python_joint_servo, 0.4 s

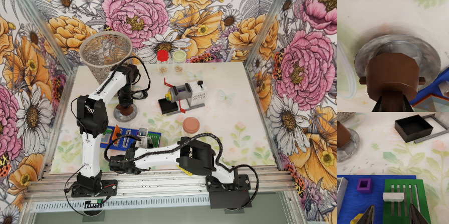R joints 83 125 93 -62 55 96, 186 72 88, 81 -15 -57, -19 -98 -1, 44. L joints -20 130 116 -82 -10 55, 400 187 84, -3 20 -98, -97 -25 -2, 22. Camera -155 -19 937, 51 -2 -86, -4 -100 0
right.servo_j([1.450, 2.181, 1.619, -1.086, 0.958, 1.675])
right.gripper.move(0.044)
left.servo_j([-0.357, 2.271, 2.023, -1.431, -0.179, 0.954])
left.gripper.move(0.022)

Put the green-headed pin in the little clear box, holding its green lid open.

right.servo_j([1.451, 2.180, 1.615, -1.086, 0.952, 1.674])
left.servo_j([-0.356, 2.273, 2.024, -1.466, -0.175, 0.956])
left.gripper.move(0.012)
